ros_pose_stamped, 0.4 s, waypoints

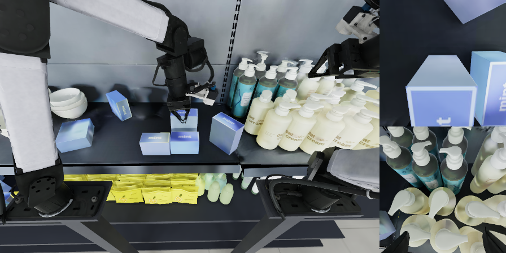R 214 -360 246, 67 9 -74, 7 -100 -6, 76. L 247 11 87, -1 -14 -99, -100 3 0, 39. Camera -165 3 404, 75 -2 -66, -2 -100 1
right_pose: {position: {x: 0.2140, y: -0.3605, z: 0.2460}, orientation: {x: -0.932, y: -0.023, z: -0.360, w: 0.041}}
right_gripper: {position: 0.0763}
left_pose: {position: {x: 0.2467, y: 0.0113, z: 0.0867}, orientation: {x: 0.696, y: -0.715, z: 0.048, w: 0.052}}
left_gripper: {position: 0.0389}

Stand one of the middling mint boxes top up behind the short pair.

right_pose: {position: {x: 0.2131, y: -0.3603, z: 0.2440}, orientation: {x: -0.934, y: -0.020, z: -0.354, w: 0.046}}
right_gripper: {position: 0.0753}
left_pose: {position: {x: 0.2515, y: 0.0081, z: 0.0898}, orientation: {x: 0.702, y: -0.707, z: 0.058, w: 0.060}}
left_gripper: {position: 0.0353}
